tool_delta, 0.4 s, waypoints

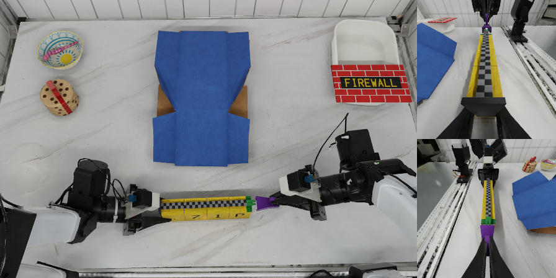R 142 741 188, -88 48 -5, -5 2 100, 7. L -98 817 180, 93 37 4, 4 0 -100, 35. Camera 846, 0 91 40, 100 0 0

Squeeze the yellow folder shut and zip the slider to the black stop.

R506502511499500500493 L500500500500500500465
